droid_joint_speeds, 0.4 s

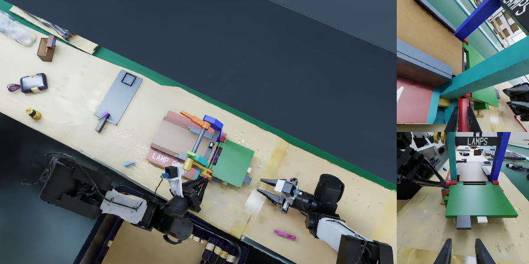R joints 16 108 33 27 -72 -46, 253 -146 57, -6 97 -22, 100 6 0, 29. L joints -85 112 43 27 -60 -88, 185 19 50, 90 -28 -33, 5 -69 72, 12. Camera 64 -26 1053, 24 12 -96, 45 -89 0

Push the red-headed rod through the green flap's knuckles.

[0.00, 0.00, 0.00, 0.01, 0.00, 0.00, 0.69, -0.04, 0.01, 0.01, -0.04, -0.03, -0.06, 0.71]
